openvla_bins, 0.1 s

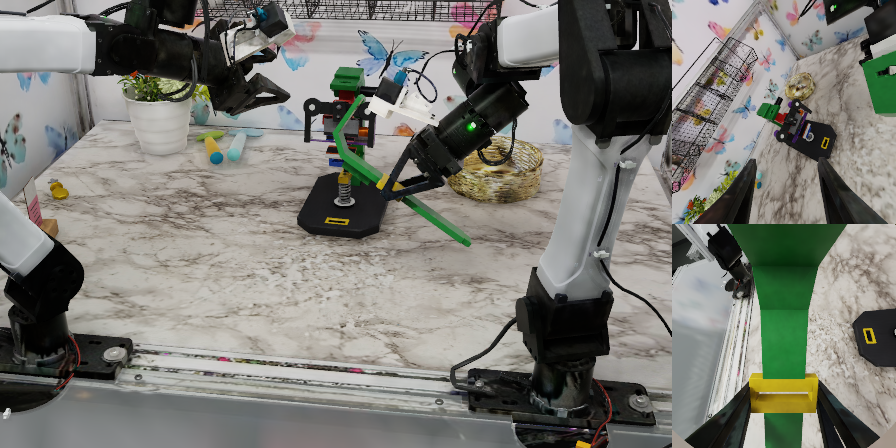R 74 -50 1029, -75 60 27, 16 -23 96, 60. L -83 -200 1067, 72 2 69, 29 90 -33, 58. Camera 617, 0 -88 -48

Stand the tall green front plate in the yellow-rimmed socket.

125 128 134 129 128 128 135 129 132 127 120 135 126 160
